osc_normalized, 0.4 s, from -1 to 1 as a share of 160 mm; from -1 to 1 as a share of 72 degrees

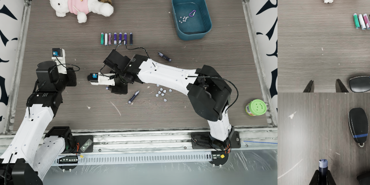R 227 123 56, -3 46 -89, 100 0 -3, 11. L 296 299 102, 75 -1 -67, -2 -100 -1, 34. Camera -44 26 861, 29 -2 -96, -3 -100 1

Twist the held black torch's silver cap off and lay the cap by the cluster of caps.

[0.220, -0.283, 0.079, 0.173, 0.190, -0.478, 1.00, -0.049, -0.540, 0.047, 0.091, -0.106, -0.115, 0.27]
